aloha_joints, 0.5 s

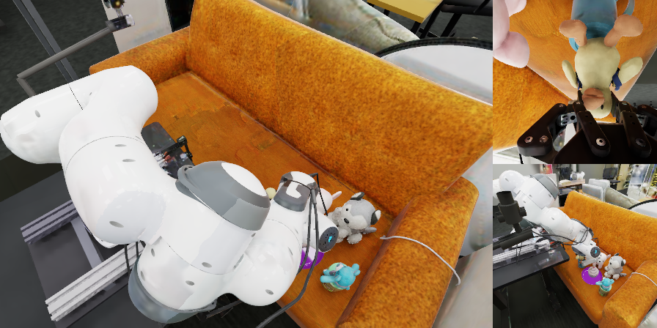R joints -94 78 36 -119 -16 143 -136, 358 -156 174, 18 74 -64, -98 17 -8, 40. Camera 1 -451 1056, 35 43 -83, 78 -63 0
[-1.641, 1.359, 0.636, -2.070, -0.278, 2.502, -2.368, 0.45]

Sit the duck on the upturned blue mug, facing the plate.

[-1.639, 1.364, 0.634, -2.065, -0.278, 2.502, -2.368, 0.86]
